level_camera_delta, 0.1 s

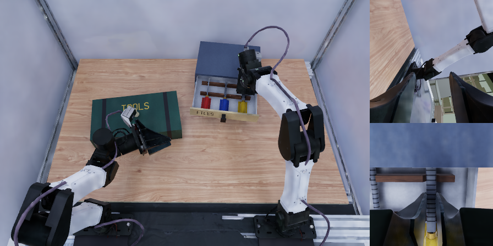R 225 854 669, 9 79 61, 99 0 -14, 12. L -72 765 401, 91 -1 40, 8 -98 -20, 45. Camera 974, -1 85 52, 100 1 0

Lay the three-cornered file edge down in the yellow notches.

R500502499499500500516 L500500500500500500501
